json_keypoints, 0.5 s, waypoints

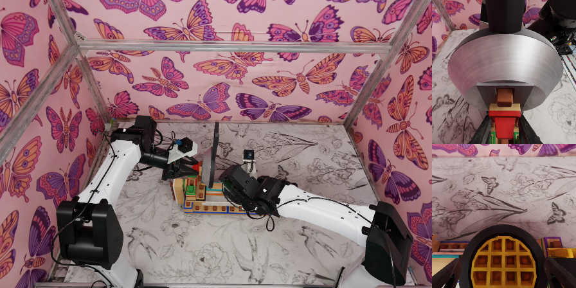R 319 -32 170, 75 -2 -66, -1 -100 1, 93. L 313 128 247, 3 -88 -48, -100 2 -9, 31. Camera -116 71 879, 64 -1 -77, 0 -100 1
{"right": {"points": [229.3, -30.3, 249.4, 320.2, 24.2, 169.6, 318.5, -88.7, 170.5]}, "left": {"points": [309.6, 233.3, 304.2, 287.7, 128.4, 244.5, 338.3, 127.6, 249.0]}}

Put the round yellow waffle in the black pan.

{"right": {"points": [224.5, -47.6, 282.6, 314.0, 4.4, 199.1, 310.3, -110.1, 202.4]}, "left": {"points": [309.4, 233.4, 304.2, 288.4, 128.3, 244.9, 337.2, 127.6, 249.1]}}
